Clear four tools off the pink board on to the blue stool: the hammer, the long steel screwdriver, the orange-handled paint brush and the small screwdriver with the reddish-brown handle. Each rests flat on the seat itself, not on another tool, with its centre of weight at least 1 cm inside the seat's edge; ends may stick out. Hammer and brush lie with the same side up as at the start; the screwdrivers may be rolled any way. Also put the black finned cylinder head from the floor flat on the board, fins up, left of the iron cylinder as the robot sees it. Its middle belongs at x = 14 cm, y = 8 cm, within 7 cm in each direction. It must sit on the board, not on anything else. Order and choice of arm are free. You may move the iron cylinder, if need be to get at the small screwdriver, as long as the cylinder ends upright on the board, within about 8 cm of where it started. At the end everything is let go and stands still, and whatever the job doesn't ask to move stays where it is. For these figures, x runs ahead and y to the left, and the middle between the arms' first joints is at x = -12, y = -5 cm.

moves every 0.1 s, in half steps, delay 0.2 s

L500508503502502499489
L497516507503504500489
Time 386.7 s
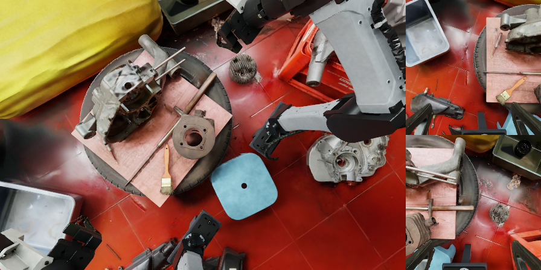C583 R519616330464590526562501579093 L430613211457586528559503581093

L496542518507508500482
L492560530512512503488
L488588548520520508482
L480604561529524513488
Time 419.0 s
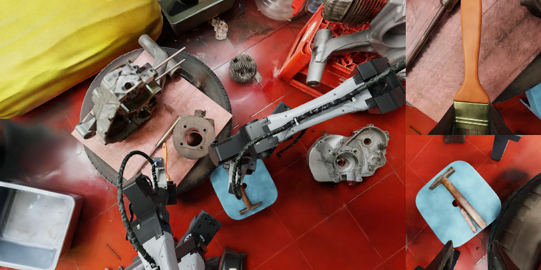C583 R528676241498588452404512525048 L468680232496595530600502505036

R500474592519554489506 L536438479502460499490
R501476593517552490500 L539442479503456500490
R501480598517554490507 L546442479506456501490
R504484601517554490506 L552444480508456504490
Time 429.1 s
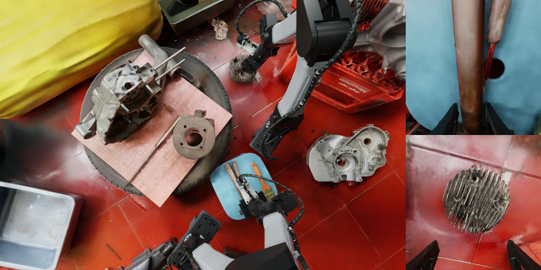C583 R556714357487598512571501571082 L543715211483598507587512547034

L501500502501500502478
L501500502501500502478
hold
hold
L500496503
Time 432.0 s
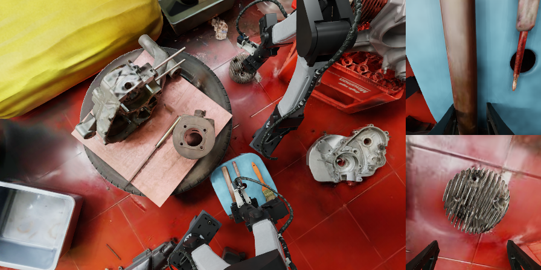C583 R556714357487598512571501571082 L536716207483598510594513532036

L499478496
L502452496
L503428498
L509400516501504502500
L512382531502510506500
L495382555503520510500
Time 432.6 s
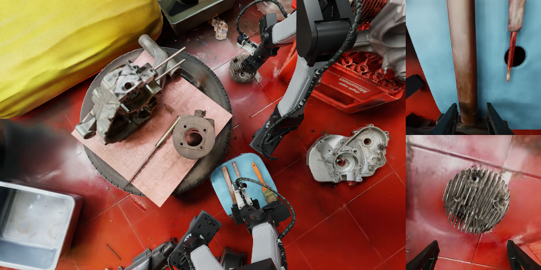C583 R556714357487598512571501571082 L537710207485598511594511531036

L473386572502528513500
L427398573505536514500
L402402569505546511500
L373406560508552504500
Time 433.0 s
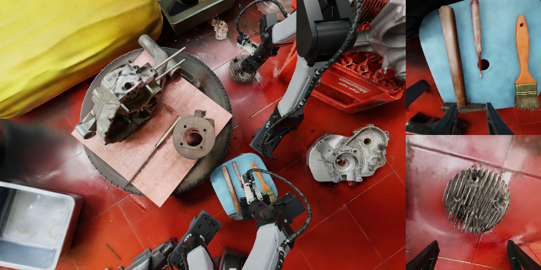C583 R556714357487598512571501571082 L540694218487598516597509524036

L357414554510558500500
L354432541510558500505
L370442535509558499505
L392454531508558497505
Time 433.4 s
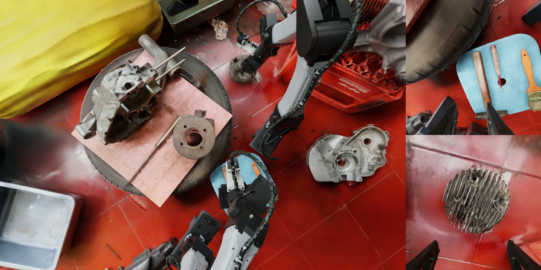C583 R556714357487598512571501571082 L519679230490596525599508510037

L403460533511556495500
L410464536516556491500
L414460542522556489500
L411458554529556486505
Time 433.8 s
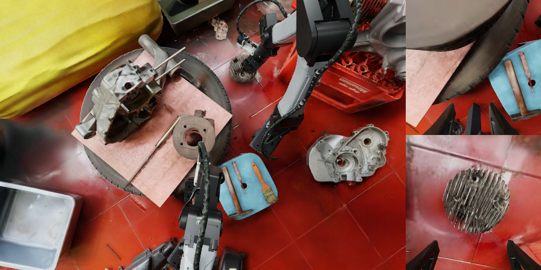C583 R556714357487598512571501571082 L496673235493595529600508496042

L408454567537558483505
L393462574543564481505
L386468578550568481500
L396476578555572480500
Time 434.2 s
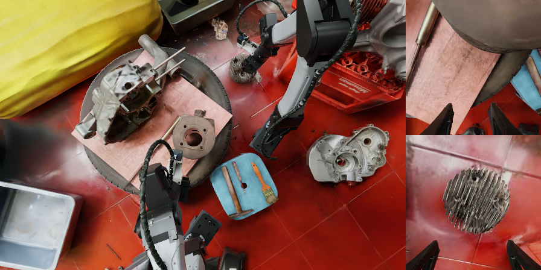C583 R556714357487598512571501571082 L476671239504594533598502482046

L412480576556572482500
L446488571553564484500
L471498565545554484500
L504512564538540487500
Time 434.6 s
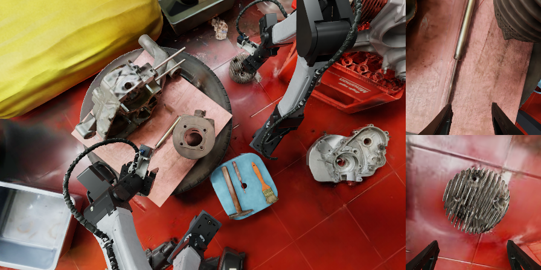C583 R556714357487598512571501571082 L456674247524587543591496458048

L518522563531528488500
L523516555526516491500
L522506551523510494500
L517492537521504495500
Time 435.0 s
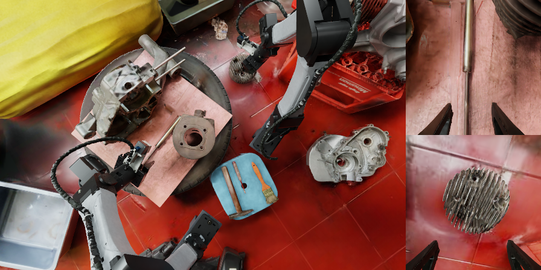C583 R556714357487598512571501571082 L454680254536581545581496442048

L514486527517502493500
L514484519514500492500
L513482518513500491500
L515482517512500489500
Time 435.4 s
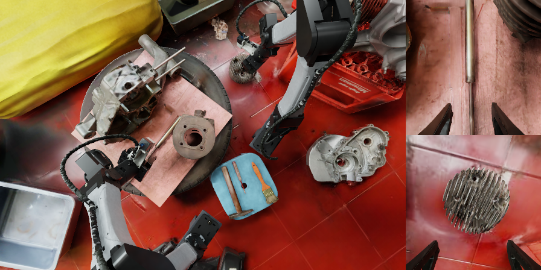C583 R556714357487598512571501571082 L454683257537580548579500439048

L515482514512500489500
L514482512510500490500
L510486510507500493500
L507490507504500495500
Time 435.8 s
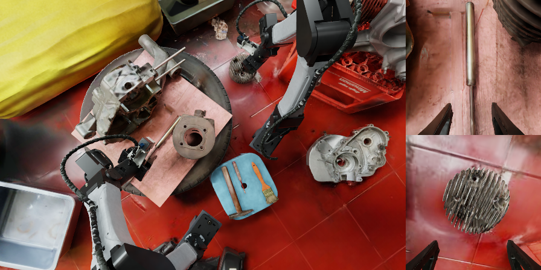C583 R556714357487598512571501571082 L455682258538578550579500439048

L504492502
L500496500
L497496500
L496498501
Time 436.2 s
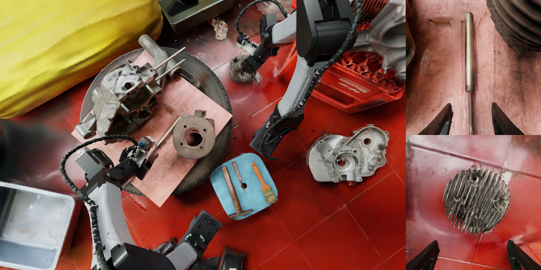C583 R556714357487598512571501571082 L457681259540576551579499439048

L496498501
L496498501
L496498501
L496498501
L496498501
L496498501
L496498501
L500506503501498502500
L506516505
L514532512500496500500
L523548518498496501500
L525552521
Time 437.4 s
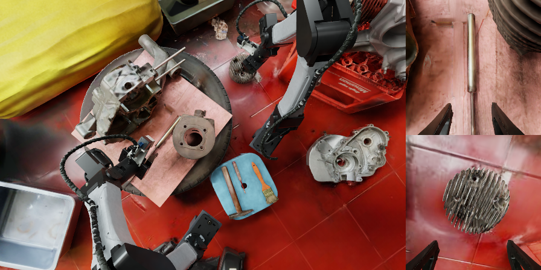C583 R556714357487598512571501571082 L456681260540575553580500439048

L520552520
L510548517
L508544511496496501500
L506536505494496499485
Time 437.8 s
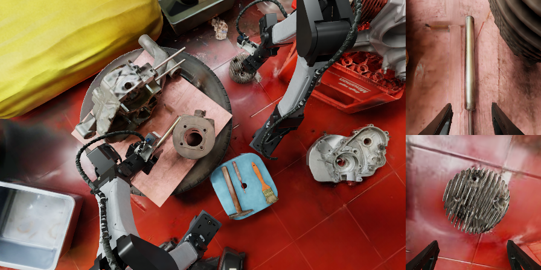C583 R556714357487598512571501571082 L460685264540575554580501439048

L506532498494498499485
L504528495494498499491
L504526492494498499500
L506526491494498499500
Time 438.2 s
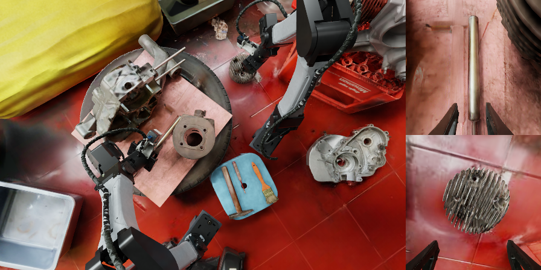C583 R556714357487598512571501571082 L460687266539574554580502440034

L506526488493498497500
L506524491493500497466
L504514495496500501466
L502506499498500501485
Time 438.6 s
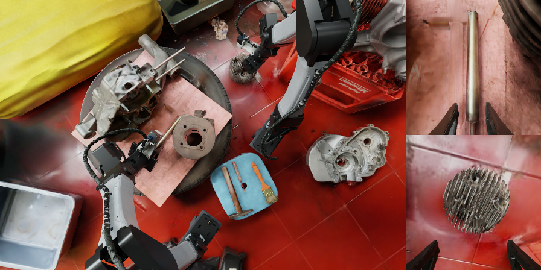C583 R556714357487598512571501571082 L461689265539575554581501441025

L500506497498500501485
L500506497498500501485
L502506496
L500504497
L499494498
L497484500
L492466503
L489448505
L485426511500496503490
L485408513503494500490
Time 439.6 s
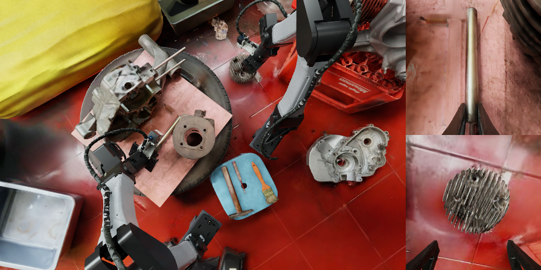C583 R556714357487598512571501571082 L461689265539576552581499441016

L487390517507488503490
L491374521511484502490
L497372520514476502490
L503376518513470501490
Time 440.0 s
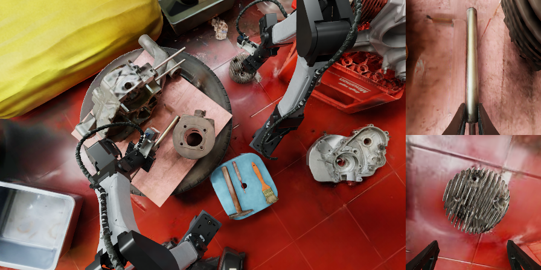C583 R556714357487598512571501571082 L459683265536579549583496444016

L511386512511464502490
L517396507510460500490
L527408500510456500490
L527412500511452502490
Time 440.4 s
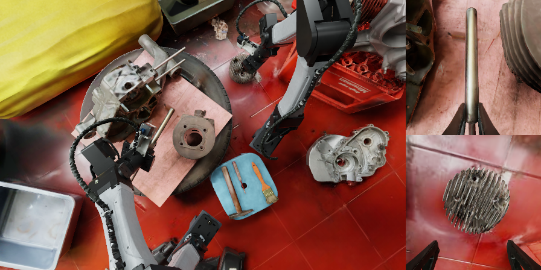C583 R556714357487598512571501571082 L460671266527580554590499456016

L530416501514454502490
L531414502515458504490
L534416500518462504490
L540420498518466504490
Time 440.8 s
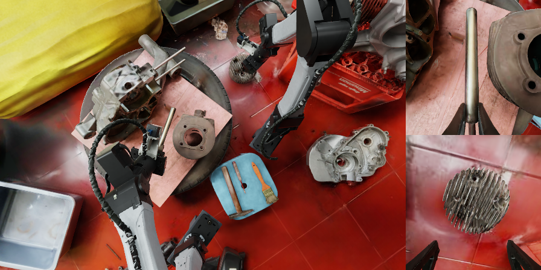C583 R556714357487598512571501571082 L468664262516582556597498475016

L550424491518472504490
L556428489518476504490
L563436482517480503490
L568442478516484501490
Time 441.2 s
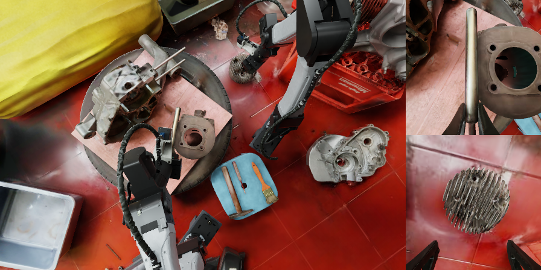C583 R556714357487598512571501571082 L476659260508581558599500486016

L570448477517486500490
L568452478517488500490
L564458479517486500490
L559460482517486500490
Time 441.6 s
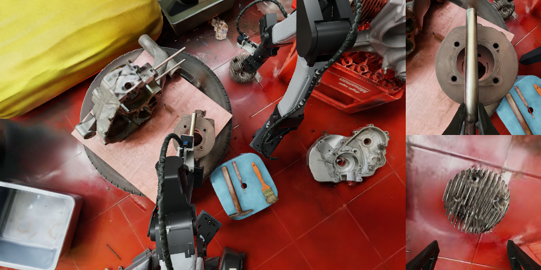C583 R556714357487598512571501571082 L491655254505581558599502489016

L551464485519484499490
L543468488519482499490
L534470493519480499490
L529470496518478497490
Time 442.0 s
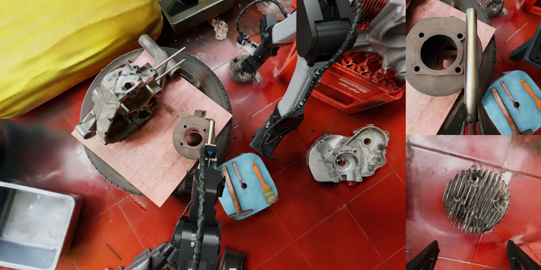C583 R556714357487598512571501571082 L505656248505582557599502488016

L524470500519478496490
L523470501519478496490
L520474500519478496490
L518474502519478496490
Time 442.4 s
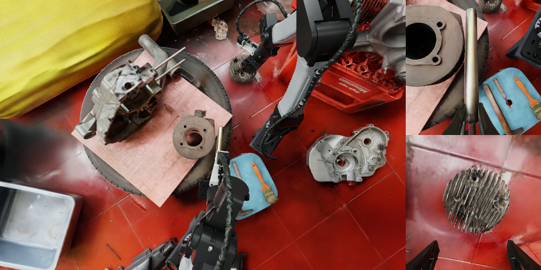C583 R556714357487598512571501571082 L511657244502582557599503491016

L517478503518476494490
L516482501518476494490
L516486501516474495490
L514488499516474495490
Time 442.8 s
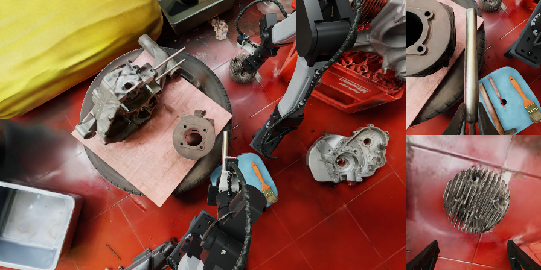C583 R556714357487598512571501571082 L517659240499582558600504496016

L514488502516472495490
L513490501516472495490
L512492499516472495490
L510494497516470495490
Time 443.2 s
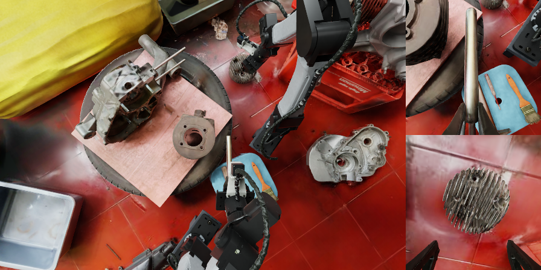C583 R556714357487598512571501571082 L522663237495582557600504502016

L510496497516470495490
L510498497515468497490
L511502495515466497490
L511504492515466497490
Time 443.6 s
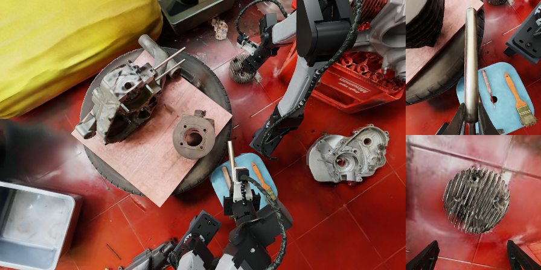C583 R556714357487598512571501571082 L526667233490582556599504510016

L517508490516464495490
L522512489518464494490
L531520488518464494490
L539524486520466493490
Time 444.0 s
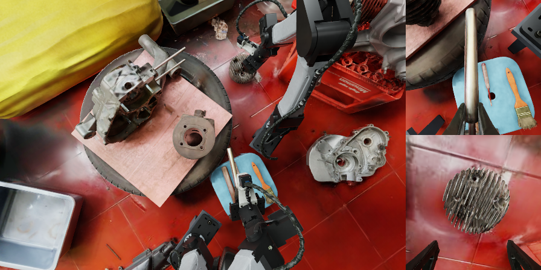C583 R556714357487598512571501571082 L529673228484583554598506520016

L558534488521470492490
L575542491525474490490
L588560498525484490490
L591572503525494490490
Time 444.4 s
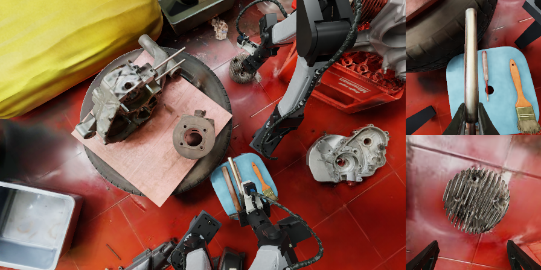C583 R556714357487598512571501571082 L536685221474582551594509532016

L577576514525500490490
L564572520523502488490
L546546526522500489490
L537524527520500490490
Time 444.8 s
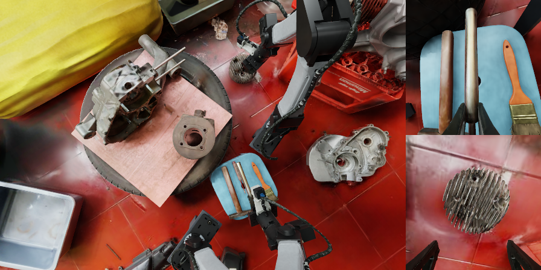C583 R556714357487598512571501571082 L546702217473580554594509534016

L530498528519500492490
L522482526518500494490
L515476524516500498490
L509474523516500501490
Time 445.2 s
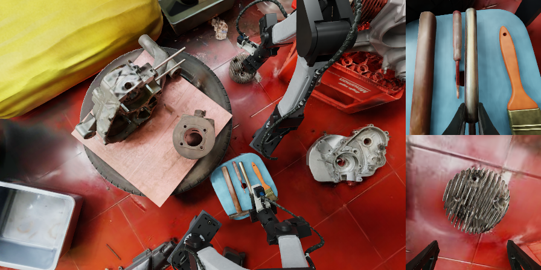C583 R556714357487598512571501571082 L549710217476580555594505534016

L506474523514502502490
L505474521514502502490
L501478519512502503490
L501482514510500503490
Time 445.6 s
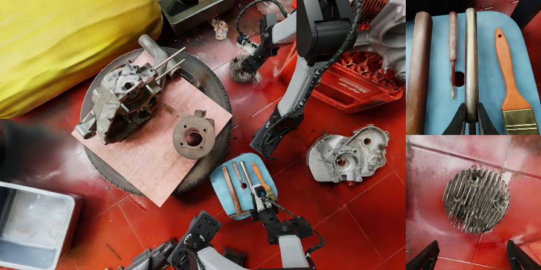C583 R556714357487598512571501571082 L551710218478579557594502534016

L497486510505500504490
L496490505
L497494502
L500496500
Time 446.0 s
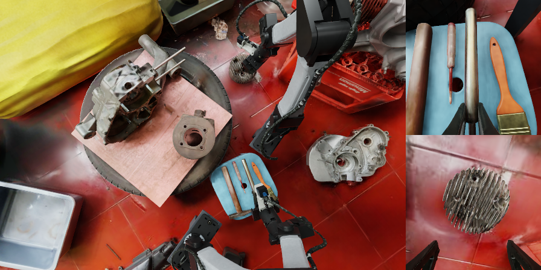C583 R556714357487598512571501571082 L552708220477576561594501534016

L503496500
L504496499
L504498499
L504498499
